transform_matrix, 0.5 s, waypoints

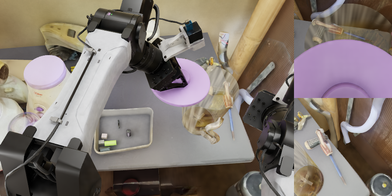R 230 -295 259, 61 -40 -68, -60 -79 -7, 42. L 354 -128 241, 6 -70 -71, -99 -12 4, 47. Camera 6 4 701, 54 -8 -84, -14 -99 1
right matrix: 0.511 -0.604 0.612 0.230 -0.456 -0.794 -0.403 -0.295 0.729 -0.073 -0.681 0.259; gripper: 0.042
left matrix: 0.117 -0.992 0.055 0.354 -0.705 -0.122 -0.699 -0.128 0.700 0.043 -0.713 0.241; gripper: 0.047

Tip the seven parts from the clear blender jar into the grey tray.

right matrix: 0.582 -0.585 0.566 0.204 -0.457 -0.810 -0.367 -0.291 0.673 -0.045 -0.738 0.250
left matrix: 0.049 -0.999 0.022 0.350 -0.691 -0.049 -0.721 -0.152 0.721 0.020 -0.693 0.246; gripper: 0.002
